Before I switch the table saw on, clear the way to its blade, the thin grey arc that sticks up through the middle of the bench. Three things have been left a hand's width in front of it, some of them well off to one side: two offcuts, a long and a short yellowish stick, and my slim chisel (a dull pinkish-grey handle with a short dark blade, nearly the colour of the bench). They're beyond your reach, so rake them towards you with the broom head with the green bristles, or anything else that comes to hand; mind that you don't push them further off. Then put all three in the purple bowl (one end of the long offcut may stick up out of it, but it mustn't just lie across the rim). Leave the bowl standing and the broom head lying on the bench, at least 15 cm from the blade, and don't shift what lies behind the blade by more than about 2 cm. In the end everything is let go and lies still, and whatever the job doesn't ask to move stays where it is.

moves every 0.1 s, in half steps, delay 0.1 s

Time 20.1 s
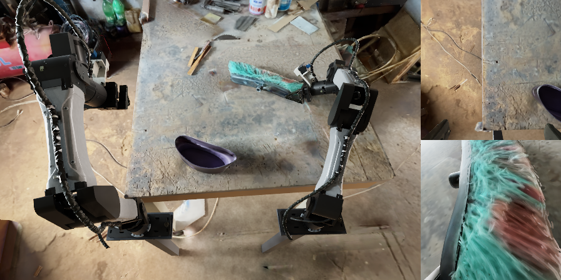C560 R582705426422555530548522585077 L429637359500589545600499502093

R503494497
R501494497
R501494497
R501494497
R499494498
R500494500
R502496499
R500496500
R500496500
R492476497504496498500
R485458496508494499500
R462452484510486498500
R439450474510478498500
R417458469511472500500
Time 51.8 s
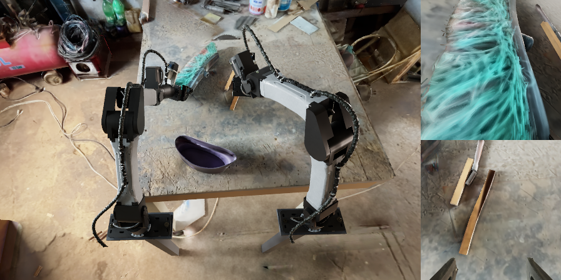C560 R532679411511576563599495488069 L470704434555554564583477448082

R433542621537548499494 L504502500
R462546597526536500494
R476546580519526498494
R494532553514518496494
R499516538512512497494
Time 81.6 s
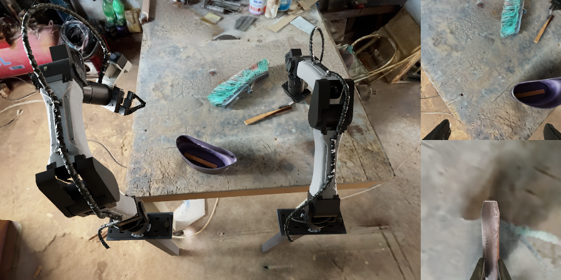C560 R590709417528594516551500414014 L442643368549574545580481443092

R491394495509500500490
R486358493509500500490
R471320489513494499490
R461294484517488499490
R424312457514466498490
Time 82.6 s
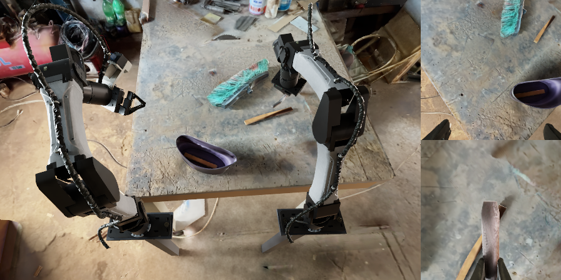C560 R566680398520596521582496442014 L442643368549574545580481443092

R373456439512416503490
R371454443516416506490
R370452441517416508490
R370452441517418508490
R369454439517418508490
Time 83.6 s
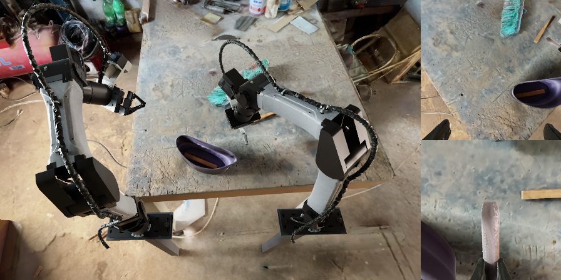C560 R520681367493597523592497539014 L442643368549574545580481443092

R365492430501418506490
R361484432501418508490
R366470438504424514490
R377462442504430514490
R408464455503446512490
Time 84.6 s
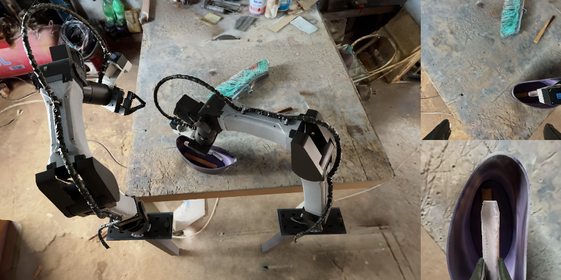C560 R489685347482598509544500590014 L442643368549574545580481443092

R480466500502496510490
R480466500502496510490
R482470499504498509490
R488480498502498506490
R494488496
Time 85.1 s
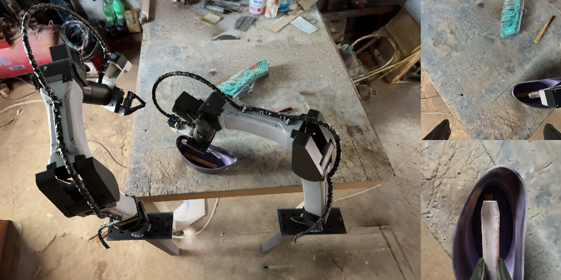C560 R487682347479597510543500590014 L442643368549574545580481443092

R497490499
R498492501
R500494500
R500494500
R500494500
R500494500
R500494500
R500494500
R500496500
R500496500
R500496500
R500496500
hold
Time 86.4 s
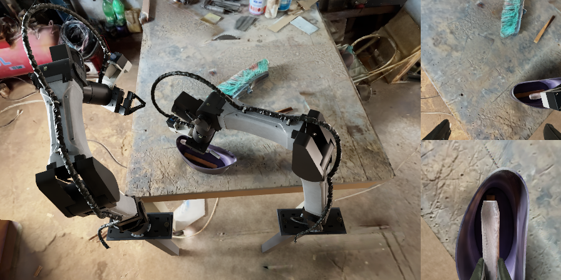C560 R486681347478597510542500591014 L442643368549574545580481443092

hold
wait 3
R500516500
R500534500
R498566501
R497594499
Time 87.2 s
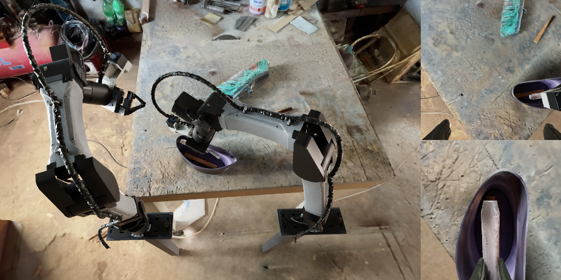C560 R486682347478597510542500591014 L442643368549574545580481443092

R494600502500502500490
R489596505
R486580508
R488576507
R493566505
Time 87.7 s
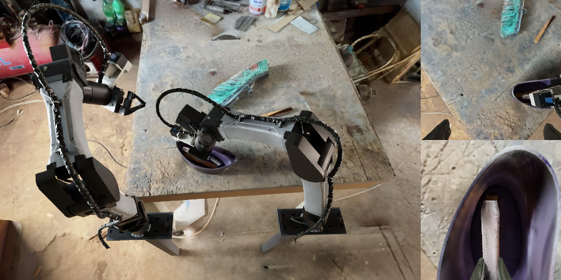C560 R487694346477597511542500591014 L442643368549574545580481443092

R499560503
R503552501498502494515
R504550498496502495515
R506548498495502493513
R509550496494502492500
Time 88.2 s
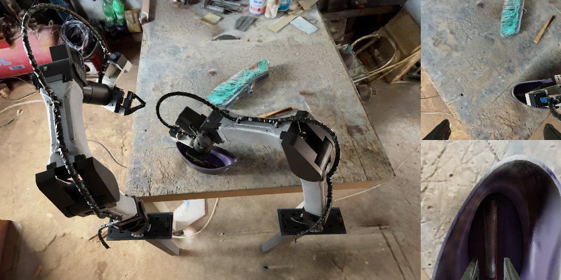C560 R485696347474596512542500591027 L442643368549574545580481443092

R511550495494502492500
R511550495494502492500
R511544495494502492500
R507528497495502493500
R502508499
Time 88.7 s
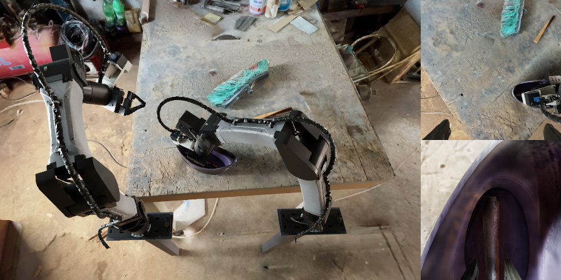C560 R486702347477597510542500591028 L442643368549574545580481443092

hold
R500496500
hold
hold
R500496500
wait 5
R497462503504500505500
R495428504507500510500
R497390503507500510500
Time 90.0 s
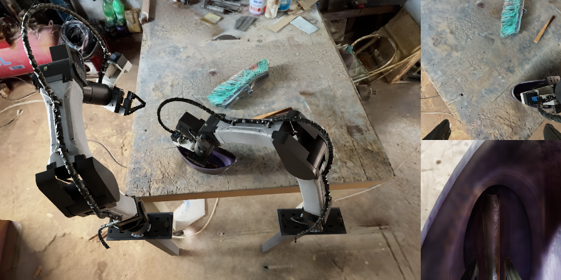C560 R487702346478597509543501590028 L442643368549574545580481443092

R495356504507500510500
R515348515506494508500
R544362522503488501500
R597418543501472493500
R631460565501458487500
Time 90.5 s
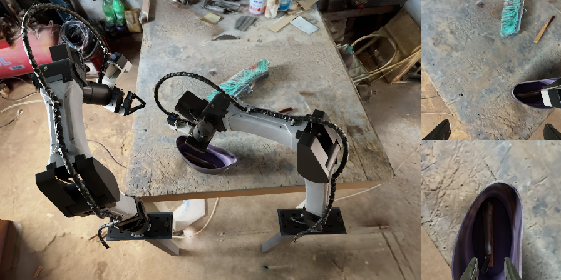C560 R486679350471595513541500591028 L442643368549574545580481443092

R648496575500446485507
R646518574497438484507
R637528565495430485507
R630530563492426486500
R627526567493426488505
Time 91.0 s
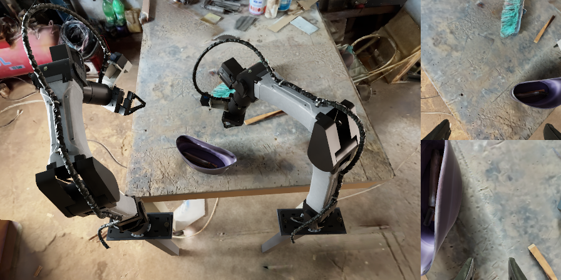C560 R515678370476597507520498598036 L442643368549574545580481443092

R625518572494426492500
R626508570496426495505
R627502567494426496500
R622516560491430495505
R616532552489434496500
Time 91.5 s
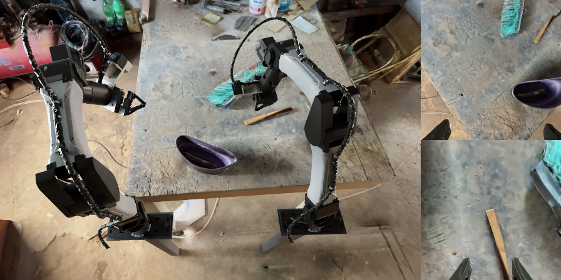C560 R544679393480598501483496599044 L442643368549574545580481443092

R590556526487450495500
R566568511486462497500
R540558496487474499500
R521546493490482498500
R510530493493488499500
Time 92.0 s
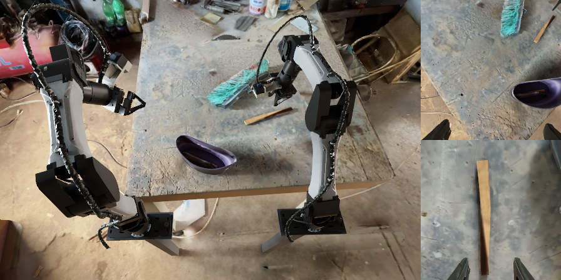C560 R558688400481598494467499594045 L442643368549574545580481443092

R505520491493492499500
R503518488493492499500
R505518487491494500500
R505518487491494500500
R505518487491496500500
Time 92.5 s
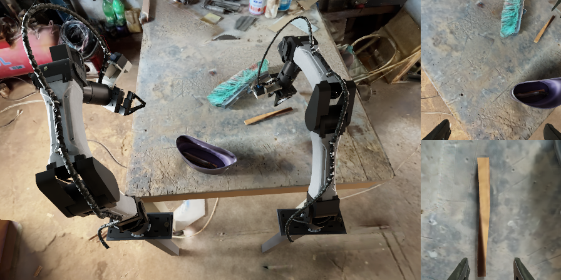C560 R558689400481598495463498593045 L442643368549574545580481443092

R503518488491496500500
R503512488493498499500
R503508488493500499500
R502502490
R501500493
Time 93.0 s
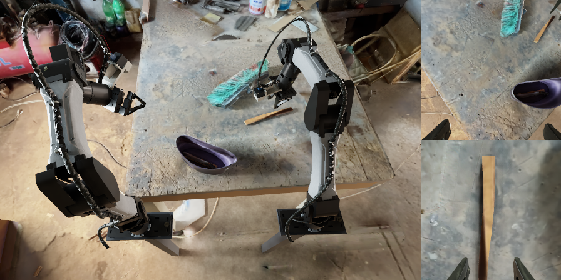C560 R559691399482598492462501592045 L442643368549574545580481443092

hold
hold
hold
hold
R500514500
R499530498502504499500
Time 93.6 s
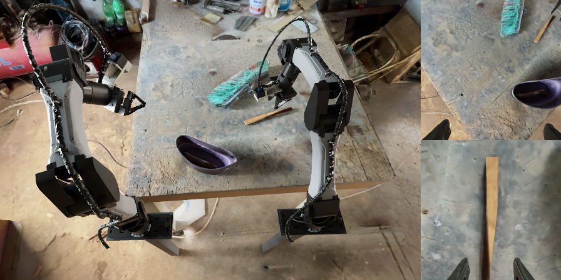C560 R559692398482598490462503592045 L442643368549574545580481443092

R499558498502508499500
R495572504506510499500
R493564518513510501500
R490552528518510501500
R490530533520508502500
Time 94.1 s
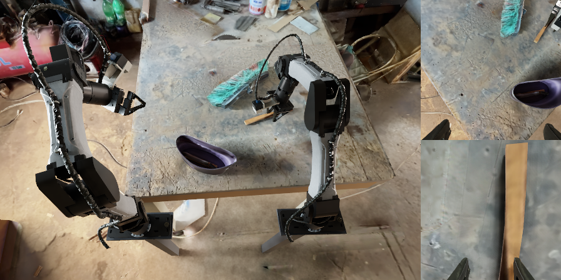C560 R559705393482597483465510593045 L442643368549574545580481443092

R491528530518506501500
R493526529513504501500
R493526529513504499500
R495526528511502500500
R495526528511502500500
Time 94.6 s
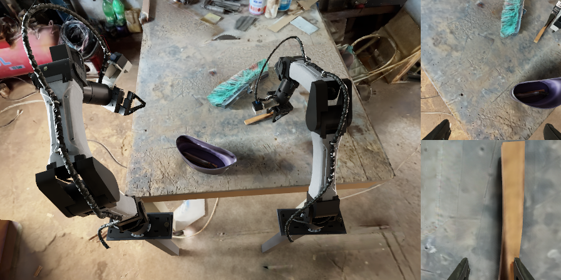C560 R559706393482597486466507594045 L442643368549574545580481443092

R495526528511502500500
R495526528511502500500
R495526528511502500500
R495526528511502500500
R495526528511502500500
R495526528511502500500
R495526528511502500500
R495526528511502500500
R495526528511502500500
R497484519518502501500
R500444511522502501500
R498460516515502500509
R494476527509502500509
R491488534506502499516
R491500534504502500512
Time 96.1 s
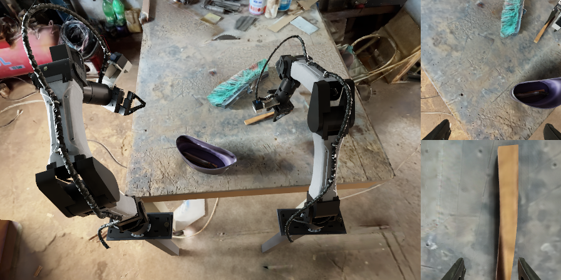C560 R559703394481598490467503594056 L442643368549574545580481443092

R494516520502502499507
R496522511
R496520511
R494522511
R496522511
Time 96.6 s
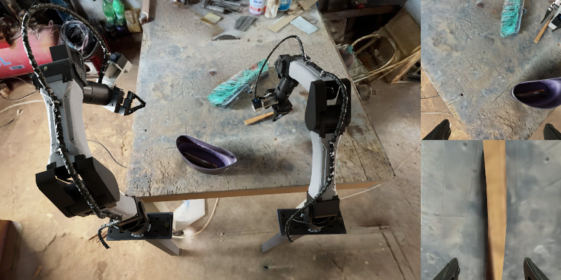C560 R559706397481598490467504594065 L442643368549574545580481443092

R496520511
R494512511
R495508513
R494506511
R496506511
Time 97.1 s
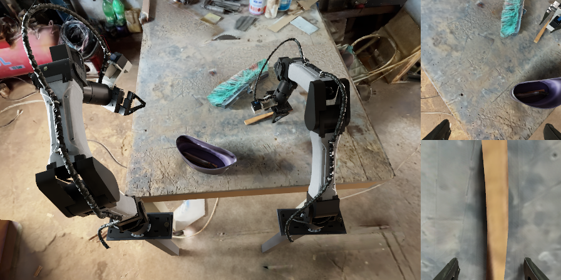C560 R559709397481598490467503594065 L442643368549574545580481443092

R496504511
R496504511
R495504509
R495504509
R497504508
R497504503
R497504503
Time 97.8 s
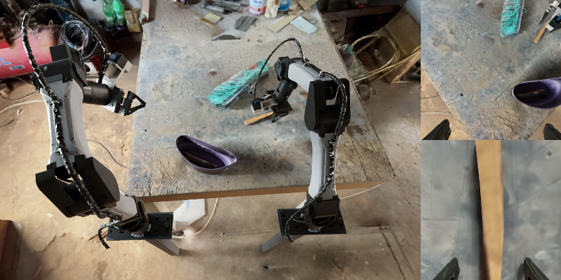C560 R559709397481598491468502595065 L442643368549574545580481443092

R497504503
R497504503
R497504503
R497504503
hold
R501502497
R500502496
R500502496
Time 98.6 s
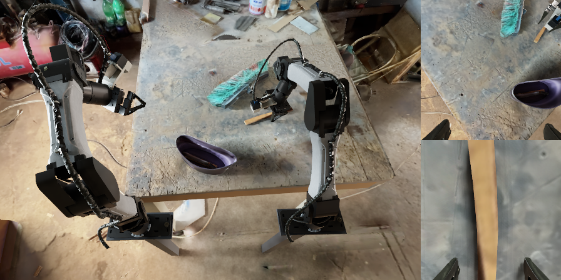C560 R558709398481598493468501595065 L442643368549574545580481443092

R500502496497500499460
R500502496497500499460
R502502495497500499462
R502502495498500501483
R502502495498500501490
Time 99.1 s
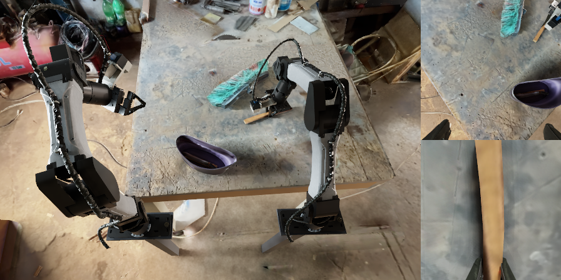C560 R558709398482598493468501595019 L442643368549574545580481443092

R502502495498500501491
R502502495498500501492
R500502496498500501492
R502474499503500501490
R503444503505500502490
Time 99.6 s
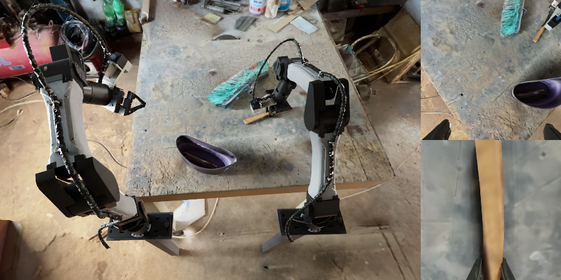C560 R558709398482598493468501595019 L442643368549574545580481443092

R505406502507500501490
R510366502507500501490
R504330505512502503490
R497310497513504505490
R471310464510512509490
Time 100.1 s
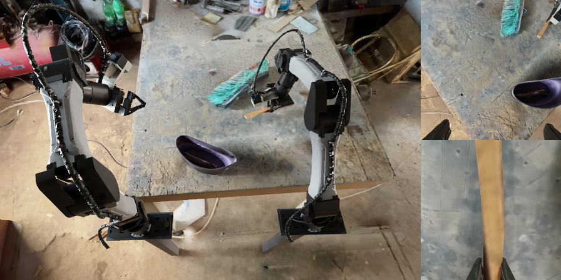C560 R558696400482598494468500595019 L442643368549574545580481443092

R445312439506518513490
R410336413504528518490
R380354404506534524490
R364392398506542530490
R361422401507548532490
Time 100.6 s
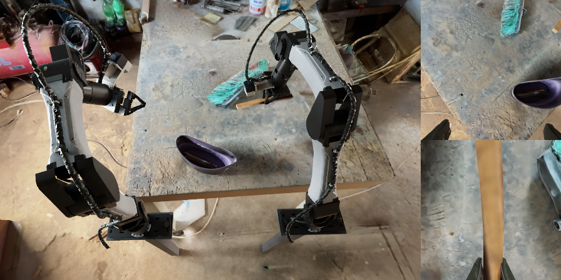C560 R545675388478597495478500598019 L442643368549574545580481443092

R359444417511554535490
R352452431514556537490
R347450440517558539490
R345444445518558542490
R344438448516560543490
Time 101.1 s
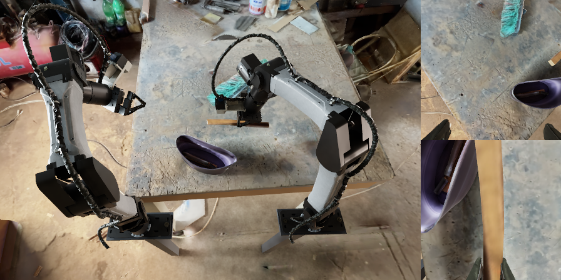C560 R519675363469595499503502600019 L442643368549574545580481443092

R348436451516562543490
R359440461516560541490
R370444467515556539490
R401452488514548533490
R424458505512540528490
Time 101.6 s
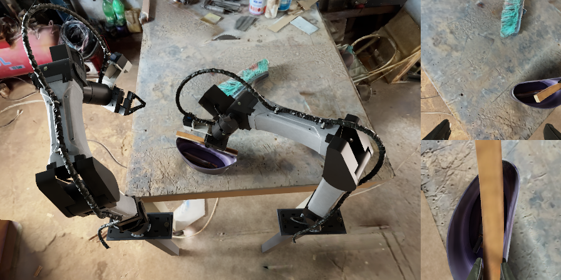C560 R494677346461592510528501596019 L442643368549574545580481443092

R450460522510530524490
R466466528511520519490
R475464528510512518490
R478460525509508516490
R476458521509506516490
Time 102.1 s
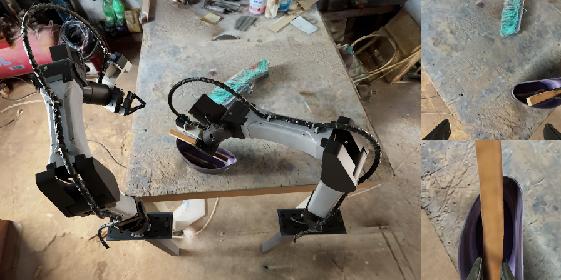C560 R489678346460590516540502591019 L442643368549574545580481443092

R476456521512504517490
R478454520512504517490
R478452520512502517490
R479454518512502517490
R482456514508500514490
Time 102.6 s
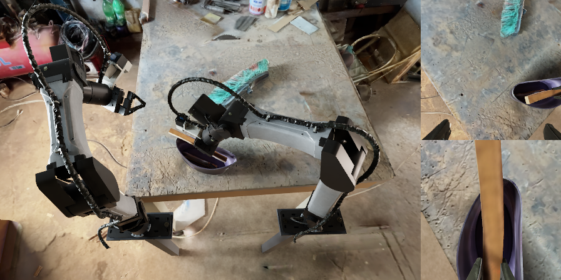C560 R488678346459590518542501591019 L442643368549574545580481443092

R487460510507500512490
R492466506506500508490
R498480501502500506490
R500492500
hold
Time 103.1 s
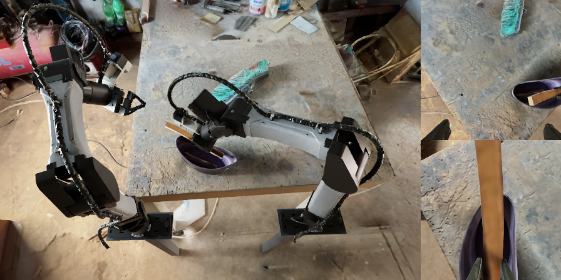C560 R485672348454586521542500591019 L442643368549574545580481443092

R501504497
R501504497
R501504497
R501504497
R501504497
R502504499
R502504499
R501504497
R501504497
R499520498
R498536501
R496566502
R494598501
R494608501
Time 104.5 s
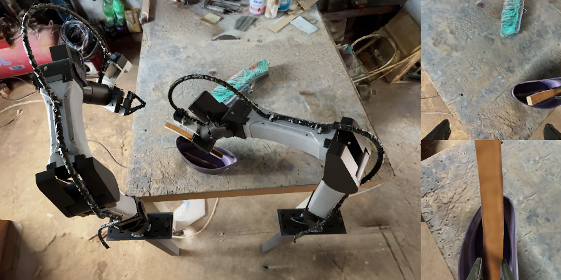C560 R486677348454586521542500591019 L442643368549574545580481443092

R491602504
R490580507
R489560505
R493544503
R496540502
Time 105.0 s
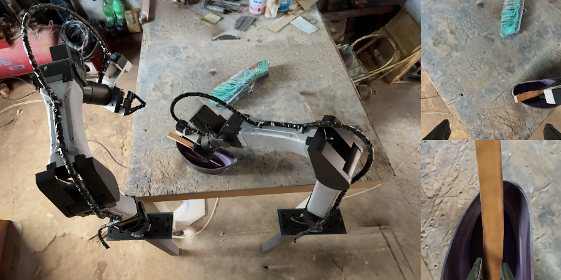C560 R485689349454586521542500591019 L442643368549574545580481443092

R500536500500502500516
R503536497499500498516
R505536496498500496512
R507536497498500494500
R507534497498500494500
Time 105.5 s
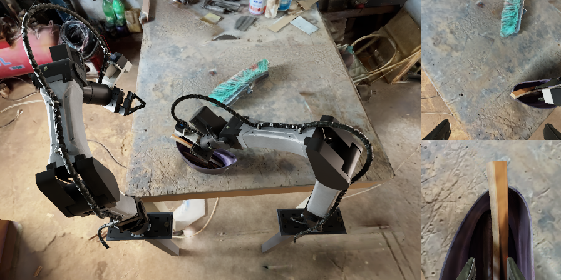C560 R484689349452585522542500591033 L442643368549574545580481443092

R509536496497500493500
R508532494497500493500
R507522497
R504508498
hold
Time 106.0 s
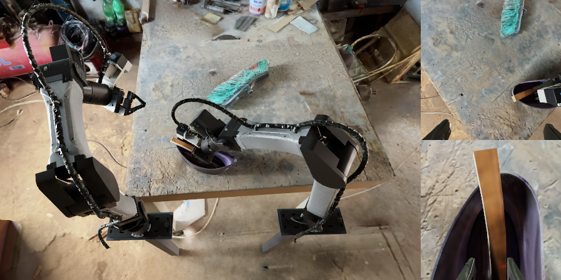C560 R485694348454587521543501591033 L442643368549574545580481443092

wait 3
R498462501504500505500
R498428501507500510500
R503386501506500508500
R506346499506502508500
R549338507506510508519
R604360507502518504519
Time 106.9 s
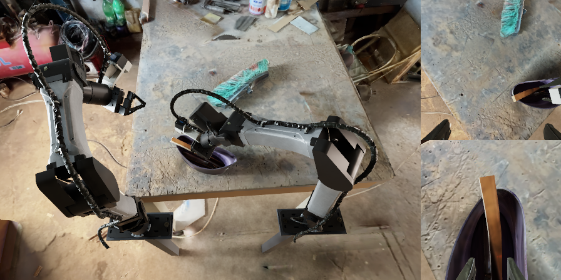C560 R484681349451584523543500590037 L442643368549574545580481443092

R659400505497526497531
R683424510493532494521
R675450500492530492527
R657462495490524491516
R612474486491514493514
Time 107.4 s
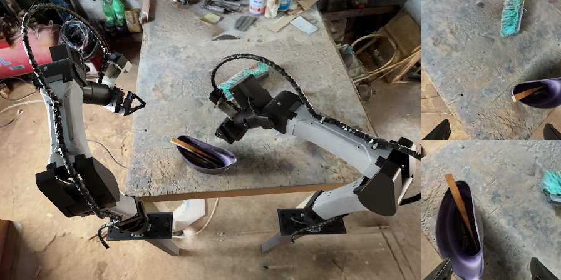C560 R514659355456582536562499578087 L442643368549574545580481443092

R578484484491506493506
R538508481488498492500
R515524485487494490500
R506518489491494493500
R503514492491496495500
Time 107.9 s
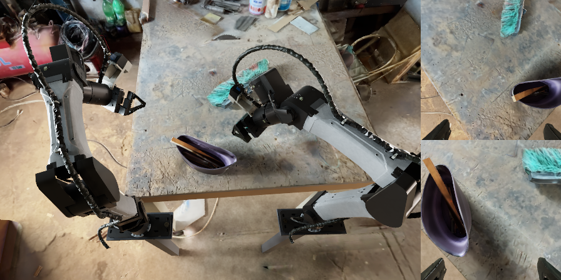C560 R523659355461585535566500575092 L442643368549574545580481443092

R505506491495496498500
R504500489
R505498491
R505498491
R503498492
R501496493
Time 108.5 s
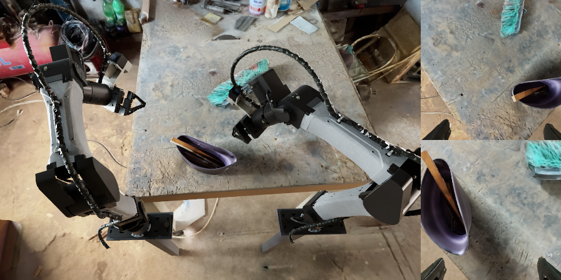C560 R524661355462587532565501576092 L442643368549574545580481443092

R500496496
R499494498
R500494500
R500494500
R501494502
R501494502
R500494500
R499494503
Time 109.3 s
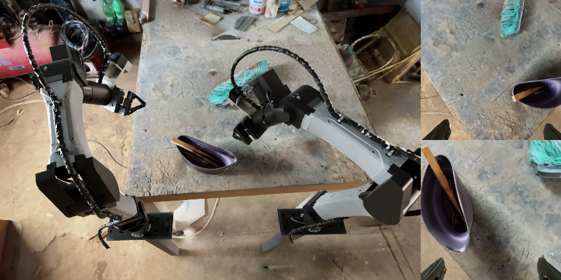C560 R524661354462587531564501577092 L442643368549574545580481443092

R499496503
hold
hold
hold
hold
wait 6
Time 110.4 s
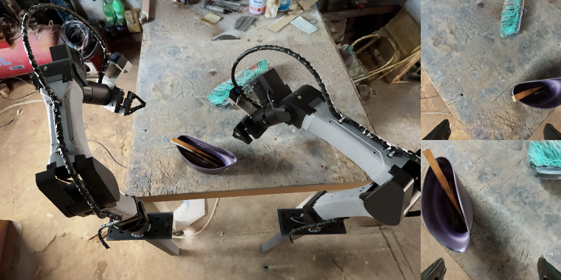C560 R524660354461587531564501577092 L442643368549574545580481443092

hold
hold
hold
hold
hold
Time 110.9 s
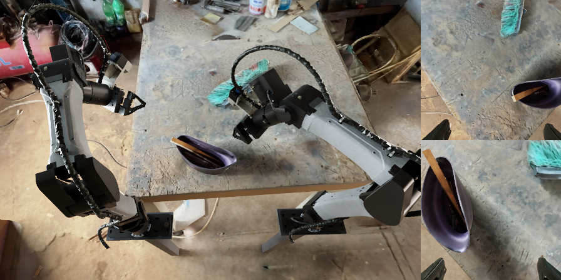C560 R524660354461587531564501577092 L442643368549574545580481443092

done
